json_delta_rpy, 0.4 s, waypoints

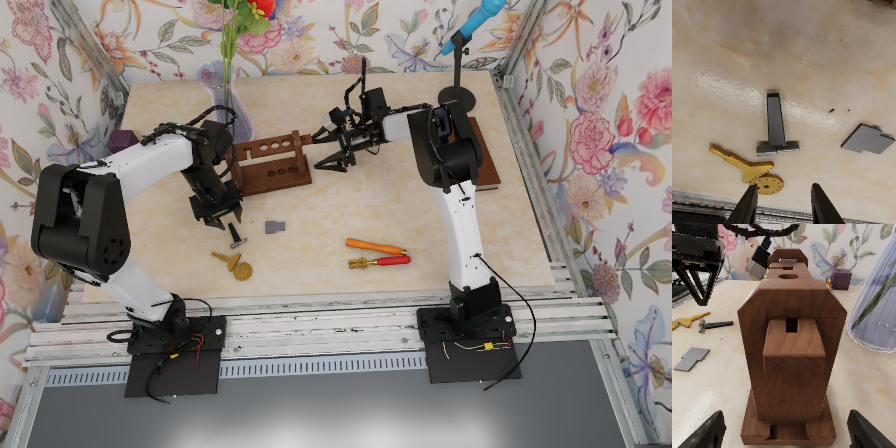R 421 2 73, -19 97 -17, 98 19 0, 77. L 236 200 70, -13 -12 -98, 40 -91 6, 37. Camera -191 -34 829, 47 -1 -88, -4 -100 -1

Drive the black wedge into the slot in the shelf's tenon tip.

{"right": {"position": {"x": 0.1, "y": 0.0, "z": 0.2}, "rotation": {"roll": 0.1, "pitch": -0.1, "yaw": 0.0}, "grip": 0.83}, "left": {"position": {"x": -2.9, "y": 5.4, "z": -15.9}, "rotation": {"roll": 3.5, "pitch": 1.4, "yaw": 1.3}}}
